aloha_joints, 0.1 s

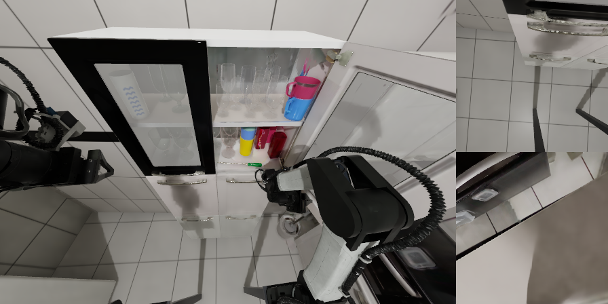R joints 1 111 49 -36 66 -52, 266 -389 41, -4 -92 -40, 86 -23 45, 0. L joints 13 77 98 -84 7 10, 276 282 311, 47 -1 -88, 1 -100 2, 94. Camera 54 -21 582, 69 -9 -72, -11 -99 2
[0.230, 1.346, 1.715, -1.464, 0.120, 0.183, 1.00, 0.016, 1.940, 0.856, -0.621, 1.154, -0.915, 0.00]

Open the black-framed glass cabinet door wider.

[0.230, 1.346, 1.715, -1.464, 0.120, 0.183, 1.00, -0.023, 1.941, 0.850, -0.554, 1.168, -0.943, 0.00]
